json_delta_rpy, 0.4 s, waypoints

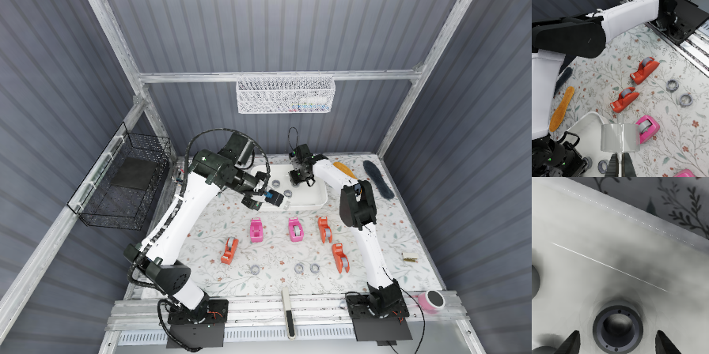R 547 -90 47, 39 16 -91, 37 -93 0, 54. L 220 30 359, -9 -77 -64, -72 49 -49, 4. Camera -121 66 886, 63 0 -77, -2 -100 -1

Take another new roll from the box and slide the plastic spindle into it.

{"right": {"position": {"x": -2.6, "y": -1.4, "z": -22.4}, "rotation": {"roll": -0.3, "pitch": 0.8, "yaw": 0.0}, "grip": 0.57}, "left": {"position": {"x": 0.0, "y": 0.0, "z": -0.1}, "rotation": {"roll": 0.1, "pitch": 0.0, "yaw": 0.0}, "grip": 0.00}}
